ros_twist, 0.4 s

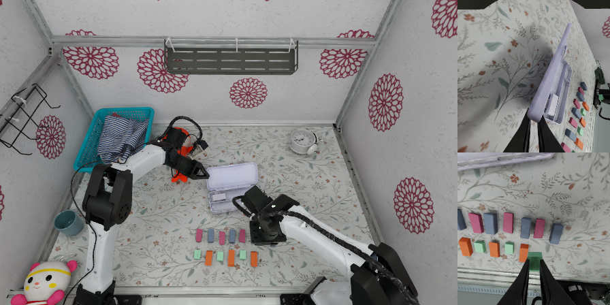R 180 -164 76, 9 4 -99, 5 -100 -3, 16. L 431 32 63, 1 -72 -69, -64 -53 55, 11. Camera -111 -50 875, 63 -1 -78, -1 -100 0

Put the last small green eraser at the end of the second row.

right_twist: {linear: {x: -0.049, y: -0.005, z: -0.096}, angular: {x: -0.01, y: 0.00, z: -0.07}}
right_gripper: {position: 0.009}
left_twist: {linear: {x: 0.000, y: 0.000, z: 0.000}, angular: {x: 0.00, y: 0.00, z: 0.00}}
left_gripper: {position: 0.006}
